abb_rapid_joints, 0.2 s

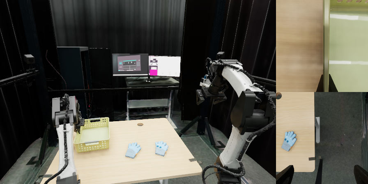R joints -13 77 99 -83 -7 -10, 280 -358 317, 48 1 -88, -2 -100 -2, 94. L joints 12 134 114 -56 6 7, 506 395 56, 26 -6 -96, 6 -100 8, 3. Camera -410 127 614, 94 -14 -30, -15 -99 0
T_ROB_R: MoveAbsJ [-13.4,77.5,98.6,-83.2,-6.9,-10.3], vmax, fine, tool0;
T_ROB_R: g_MoveTo 94.0;
T_ROB_L: MoveAbsJ [11.7,133.7,113.6,-55.7,6.3,6.8], vmax, fine, tool0;
T_ROB_L: g_MoveTo 3.5;

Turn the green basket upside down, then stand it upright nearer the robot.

T_ROB_R: MoveAbsJ [-9.4,76.2,97.0,-82.2,-6.1,-8.6], vmax, fine, tool0;
T_ROB_L: MoveAbsJ [11.8,133.6,114.7,-57.0,6.5,6.9], vmax, fine, tool0;
T_ROB_L: g_MoveTo 0.0;
